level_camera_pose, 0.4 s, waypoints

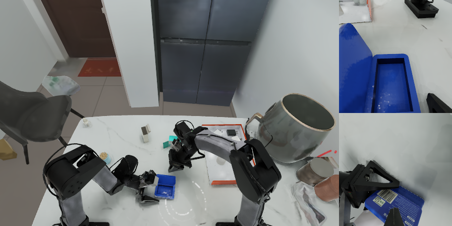R -2 770 315, -53 81 -25, 84 54 -3, 0. L -55 829 243, 89 41 -19, -19 -4 -98, 82. Camera 846, -1 77 64, 100 1 0
R500692329447581475584554497000 L486707311589541481481496402082

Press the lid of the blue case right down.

R499695329446581478584555498000 L486707312590541485484498401068
